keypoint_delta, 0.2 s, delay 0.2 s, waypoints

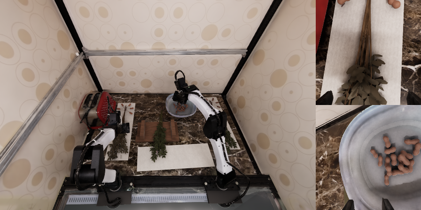R 152 736 662, -10 86 50, 92 27 -28, 34. L -258 816 463, -6 84 54, 100 1 9, 89. Camera 896, 0 77 64, 100 0 0

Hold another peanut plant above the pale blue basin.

R501500500494499501502501499 L470515511515481519505481536
